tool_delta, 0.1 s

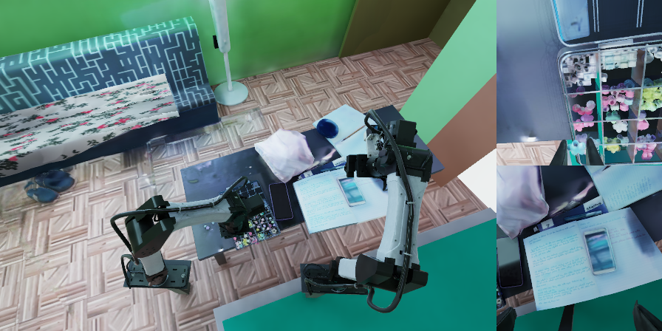R 341 683 410, 0 88 47, 100 0 -1, 92. L -62 949 291, -5 100 -1, 98 5 21, 13. Camera 993, -1 85 52, 100 1 0

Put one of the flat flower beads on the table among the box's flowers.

R500500500 L495511496496499501487
